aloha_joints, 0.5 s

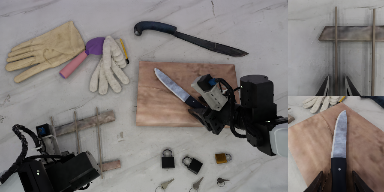R joints 11 84 25 14 -29 -26, 303 -160 46, 50 60 -63, 76 -65 -1, 48. L joints -60 70 22 -33 -35 -75, 167 203 14, 54 17 -82, 30 -95 0, 27. Camera -1 1 723, 44 -2 -90, -1 -100 2
[-1.046, 1.215, 0.381, -0.576, -0.603, -1.309, 0.28, 0.193, 1.461, 0.435, 0.243, -0.513, -0.456, 0.50]

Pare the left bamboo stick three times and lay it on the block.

[-1.045, 1.210, 0.377, -0.578, -0.605, -1.313, 0.00, 0.189, 1.466, 0.437, 0.237, -0.519, -0.459, 0.05]
